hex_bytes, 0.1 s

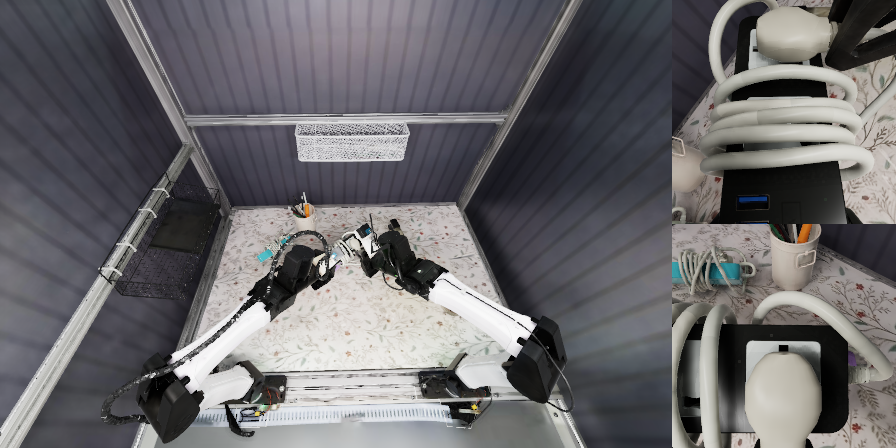R 73 671 424, -53 56 64, 76 -3 65, 13. L -30 671 393, 49 53 69, 56 42 -71, 49. Camera 912, 0 78 63, 100 1 0

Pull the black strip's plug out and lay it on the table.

8168067E27F981C7F6FFF800800800800800800ECF
